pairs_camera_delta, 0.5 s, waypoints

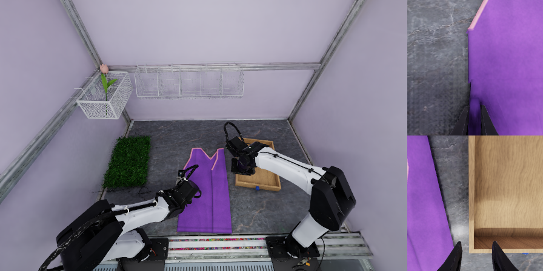R 180 174 772, 6 43 90, 99 9 -11, 36. L -105 272 779, -3 1 100, 100 3 2, 12. Camera 790, 0 -64 -77

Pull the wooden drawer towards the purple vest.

R: position x=-13 y=-42 z=+9 rotation rx=+6.6 ry=-15.9 rz=-14.4 grip=+1 | L: position x=+17 y=-54 z=-66 rotation rx=-0.2 ry=-18.3 rz=+14.1 grip=-12
